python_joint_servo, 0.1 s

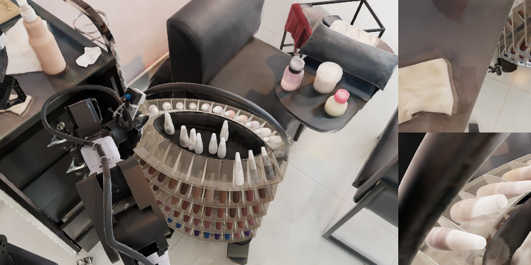R joints 49 126 87 -8 53 47, 444 80 787, 87 -20 -45, -27 -96 -9, 17. L joints 13 78 99 -84 5 11, 278 281 996, 45 1 -89, 2 -100 0, 92. Camera 6 -242 1522, 51 19 -84, 35 -94 0
right.servo_j([0.857, 2.202, 1.516, -0.144, 0.918, 0.814])
right.gripper.move(0.017)
left.servo_j([0.226, 1.368, 1.727, -1.475, 0.096, 0.190])
left.gripper.move(0.092)

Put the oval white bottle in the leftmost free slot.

right.servo_j([0.857, 2.219, 1.506, -0.147, 0.948, 0.809])
right.gripper.move(0.012)
